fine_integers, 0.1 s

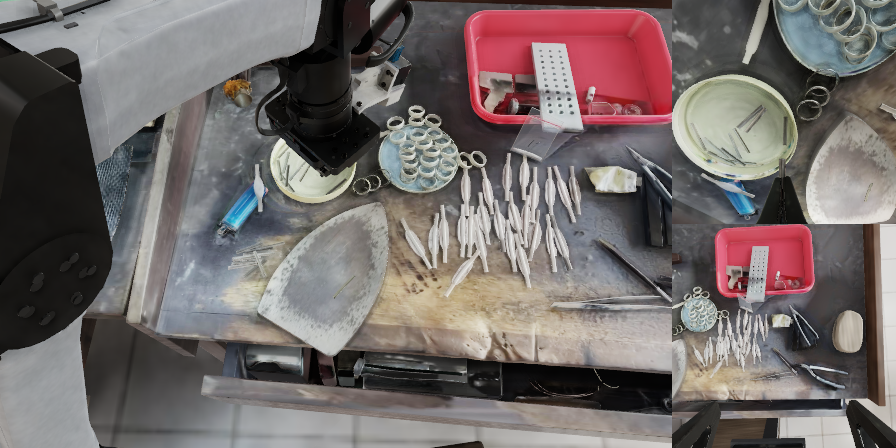R 271 -296 298, 46 0 -89, -1 -100 0, 95. L 346 50 63, -1 1 -100, -67 -74 0, 3. Camera 54 0 551, 41 6 -91, 8 -100 -4
27060,-29643,29818,-30519,194,-7429,9460,34607,5023,6267,-29306,11218,152,273

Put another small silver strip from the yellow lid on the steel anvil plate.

27058,-29636,29824,-30517,185,-7430,9460,30515,5289,6111,-29631,10322,167,0
